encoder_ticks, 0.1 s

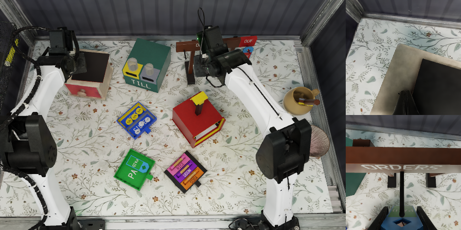R joints 22 121 112 -47 12 13, 510 -125 175, 57 3 -82, 10 -99 3, 36. L joints 0 122 100 -32 -11 -6, 552 343 124, 58 20 -79, 21 -97 -9, 0. Camera 1 2 928, 40 -1 -92, -1 -100 1
2300,3427,3324,1510,2180,2197,36,2050,3431,3191,1681,1921,1975,0

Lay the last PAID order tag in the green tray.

2302,3382,3306,1498,2175,2209,32,2028,3420,3179,1682,1951,1968,0
